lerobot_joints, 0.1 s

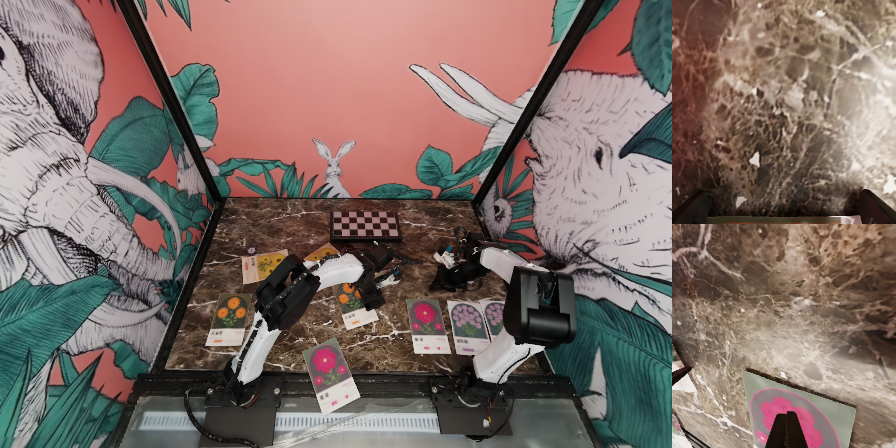R joints -8 98 59 -53 -29 -7, 290 -265 59, 4 48 -88, -3 -88 -48, 0. L joints -51 125 89 -39 4 21, 285 -64 14, 8 -26 -96, -95 -31 0, 89. Camera -124 61 883, 64 0 -77, 0 -100 1
{"right_j1.pos": -8.3, "right_j2.pos": 98.3, "right_j3.pos": 59.4, "right_j4.pos": -52.6, "right_j5.pos": -28.6, "right_j6.pos": -6.8, "right_grip.pos": 0, "left_j1.pos": -51.0, "left_j2.pos": 125.0, "left_j3.pos": 89.3, "left_j4.pos": -39.2, "left_j5.pos": 4.5, "left_j6.pos": 21.2, "left_grip.pos": 95}

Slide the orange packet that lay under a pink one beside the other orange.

{"right_j1.pos": -8.3, "right_j2.pos": 98.3, "right_j3.pos": 59.4, "right_j4.pos": -52.6, "right_j5.pos": -28.6, "right_j6.pos": -6.8, "right_grip.pos": 0, "left_j1.pos": -48.0, "left_j2.pos": 116.7, "left_j3.pos": 76.2, "left_j4.pos": -36.5, "left_j5.pos": 4.3, "left_j6.pos": 23.9, "left_grip.pos": 95}
